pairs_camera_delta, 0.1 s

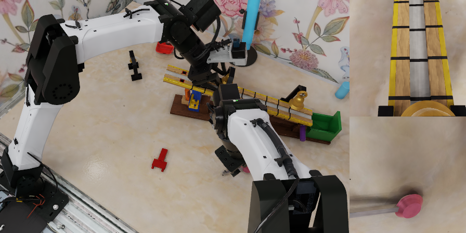R 178 112 713, 36 46 81, 79 -61 -1, 55. L 121 -96 751, 63 52 58, -24 84 -49, 59. Camera 714, -1 -55 -83

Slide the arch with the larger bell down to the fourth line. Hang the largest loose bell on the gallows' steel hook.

R: position x=-4 y=-4 z=-10 rotation rx=-11.2 ry=-15.8 rz=-27.6 grip=+1 | L: position x=-24 y=+1 z=-8 rotation rx=-1.6 ry=-3.3 rz=+1.7 grip=+1
